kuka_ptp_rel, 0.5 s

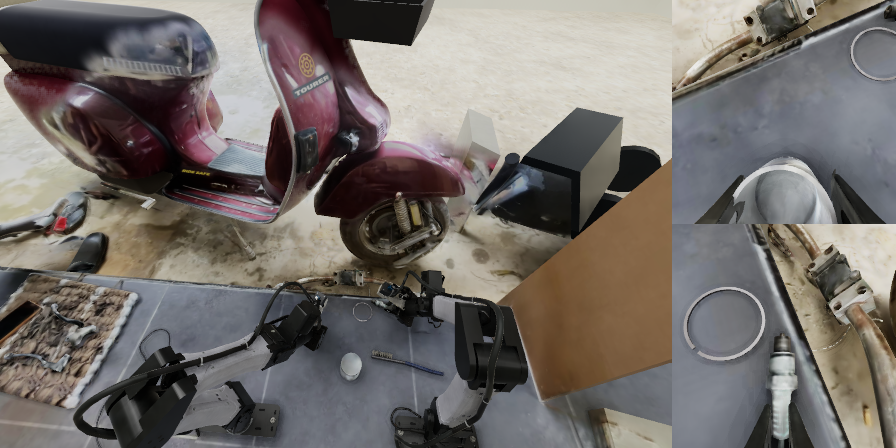R joints 0 100 44 -11 -37 -64, 332 -148 283, 31 61 -73, 93 -35 10, 10. L joints -40 70 25 -7 -10 -10, 243 82 315, 58 -27 -77, -44 -90 -2, 57. Camera -101 -3 1146, 68 5 -74, 8 -100 1

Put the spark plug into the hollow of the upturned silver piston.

R: PTP_REL {A1 -0.03, A2 -2.04, A3 -0.53, A4 0.23, A5 -0.21, A6 -0.05}
R: GRIP(0.0)
L: PTP_REL {A1 0.19, A2 -0.34, A3 0.11, A4 0.59, A5 0.20, A6 0.16}
L: GRIP(70.1)
